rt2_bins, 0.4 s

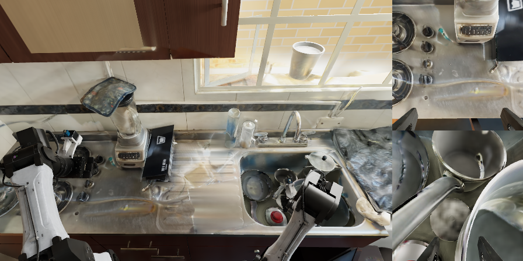R 348 -478 86, 62 -17 -77, 1 -98 22, 45. L 271 357 466, 53 0 -85, 0 -100 0, 94. Camera -116 -62 1043, 70 4 -71, 2 -100 -3

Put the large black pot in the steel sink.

0 126 133 151 128 128 128 134 128 128 128 128 128 128 0
